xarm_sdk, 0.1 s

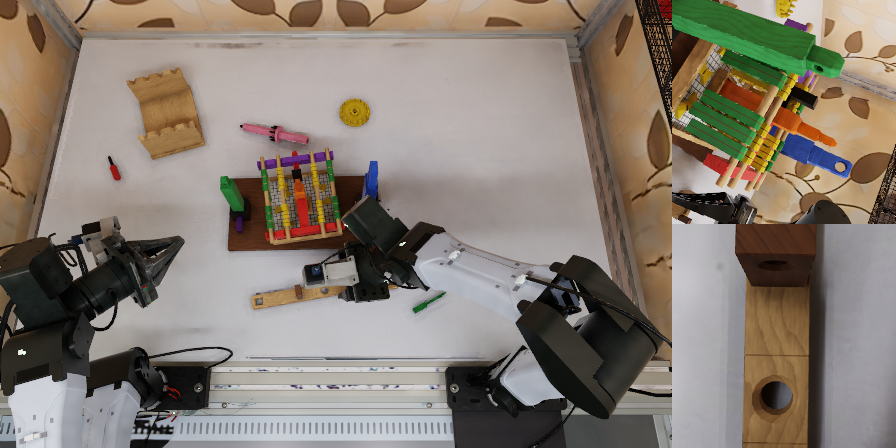R 178 -27 34, -9 50 -86, 98 19 1, 41. L 207 225 193, 66 -65 -37, 43 -7 90, 0. Camera 7 -18 856, 33 0 -94, 0 -100 0
right.set_servo_cartesian([177.9, -27.4, 34.0, 179.5, -30.3, 100.9])
right.set_gripper_position(342)
left.set_servo_cartesian([206.9, 224.6, 193.4, 112.3, 13.3, 50.9])
left.set_gripper_position(0)

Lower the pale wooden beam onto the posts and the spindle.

right.set_servo_cartesian([174.7, -24.9, 20.2, 179.6, -29.7, 100.1])
right.set_gripper_position(350)
